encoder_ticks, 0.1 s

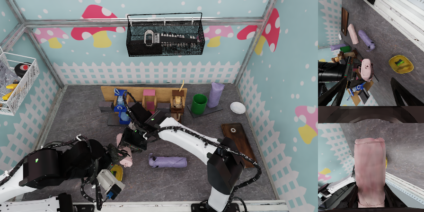R joints 49 99 85 -47 -32 60, 208 72 176, -14 65 -75, -10 -76 -64, 44. L joints -66 56 66 -62 -7 79, 121 81 241, 35 -51 -78, -48 62 -62, 91. Camera -116 -70 882, 61 0 -79, -1 -100 0
2607,3175,3015,1510,1686,2729,44,1293,2685,2796,1346,1970,2950,91

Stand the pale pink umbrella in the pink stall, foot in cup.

2607,3175,3015,1510,1686,2729,0,1304,2693,2775,1393,1983,2961,91
